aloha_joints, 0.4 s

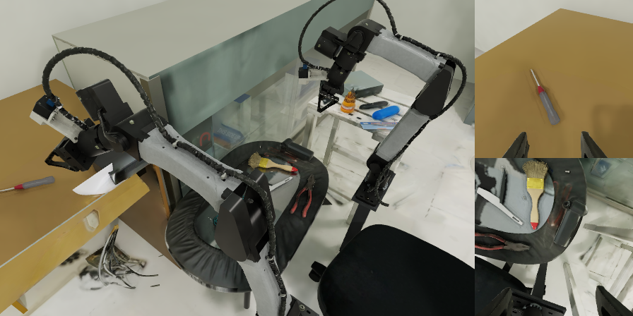R joints 2 77 91 -89 -6 -21, 247 -284 271, 26 12 -96, 40 -92 0, 72. L joints 3 110 120 -37 -27 -13, 538 413 377, 78 49 -40, 54 -84 0, 45. Camera -56 551 795, 46 -58 -67, -79 -61 0
[0.051, 1.923, 2.099, -0.638, -0.464, -0.225, 0.49, 0.027, 1.344, 1.596, -1.553, -0.110, -0.364, 0.77]

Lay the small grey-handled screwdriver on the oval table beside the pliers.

[0.066, 2.125, 2.354, -0.754, -0.584, -0.307, 0.47, 0.027, 1.344, 1.596, -1.553, -0.110, -0.364, 0.77]
